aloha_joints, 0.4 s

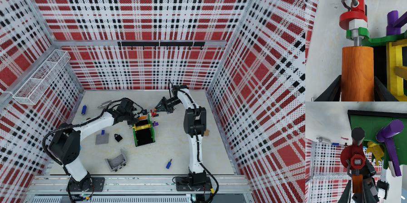R joints 8 134 121 -84 -62 77, 412 -100 158, -17 86 -47, -97 -24 -8, 16. L joints -34 101 73 -22 4 47, 380 28 121, 48 -42 -77, -88 -22 -42, 48. Camera -124 -71 879, 65 0 -76, 0 -100 0
[-0.596, 1.760, 1.275, -0.391, 0.073, 0.827, 0.51, 0.132, 2.333, 2.112, -1.473, -1.075, 1.339, 0.17]

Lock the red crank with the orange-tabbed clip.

[-0.596, 1.760, 1.275, -0.392, 0.072, 0.827, 0.03, 0.134, 2.364, 2.103, -1.457, -1.036, 1.340, 0.00]
